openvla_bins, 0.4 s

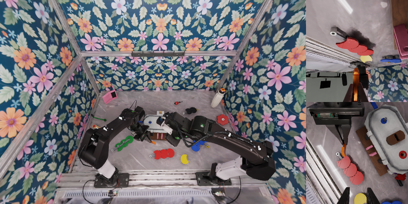R 80 185 672, -38 35 86, 56 -65 51, 23. L -21 242 776, 58 73 36, 53 -68 51, 6. Camera 883, 0 -64 -77

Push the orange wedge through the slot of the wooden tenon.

115 139 147 127 127 124 60 139 120 127 122 132 119 0
